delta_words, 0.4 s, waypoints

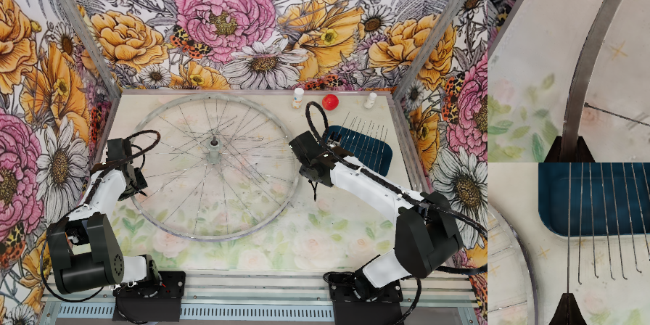R 234 802 444, 29 83 48, 87 -2 -49, 1. L -366 846 399, -28 93 25, 84 10 54, 13. Camera 928, 0 86 51, 100 1 0

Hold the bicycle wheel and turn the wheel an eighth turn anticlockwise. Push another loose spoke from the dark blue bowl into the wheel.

R left 34 down 2 near 41 tipnear 2 ccw 6 tipleft 2 close 1 L right 0 tipaway 0 close 5
